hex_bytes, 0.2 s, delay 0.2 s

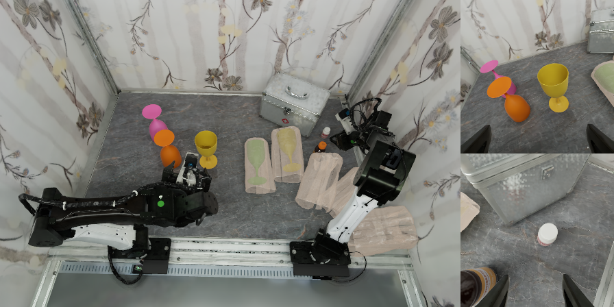R 449 860 620, -30 73 61, 88 -4 48, 50. L -115 702 381, 4 34 94, 97 22 -12, 94. Camera 951, 1 85 53, 100 -1 0

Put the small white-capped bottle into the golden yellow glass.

7F382F83D814823824777800800800800800800010
